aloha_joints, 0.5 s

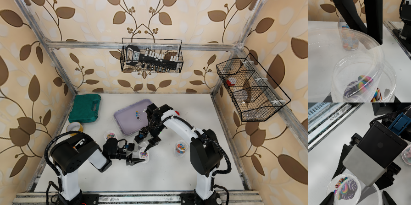R joints 33 110 92 -73 -43 -98, 231 -9 147, -41 55 -72, 76 64 6, 54. L joints -36 114 24 73 53 12, 210 -12 72, -1 -99 -17, -100 0 2, 55. Camera -61 -50 850, 64 -3 -77, -1 -100 2
[-0.622, 1.983, 0.416, 1.277, 0.928, 0.209, 0.56, 0.583, 1.927, 1.598, -1.281, -0.758, -1.714, 0.56]

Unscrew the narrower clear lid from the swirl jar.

[-0.623, 1.982, 0.416, 1.278, 0.912, 0.210, 0.39, 0.577, 1.934, 1.586, -1.345, -0.786, -1.734, 0.38]
